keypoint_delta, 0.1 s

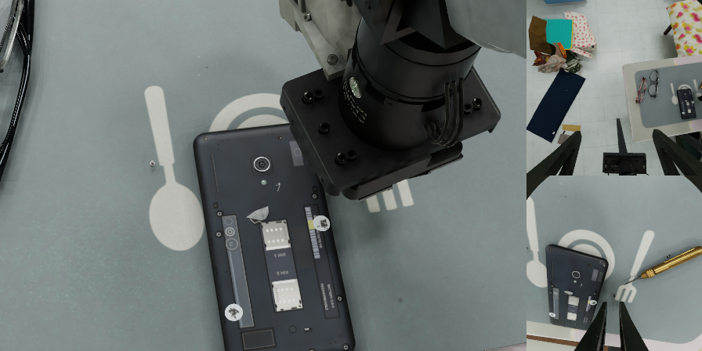R 105 647 319, -2 100 4, 90 0 43, 18. L -320 374 260, -3 88 47, 100 -1 7, 92. Camera 682, 6 90 44, 100 -7 0

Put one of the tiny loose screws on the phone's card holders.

R500504502509501499500500495 L500500500
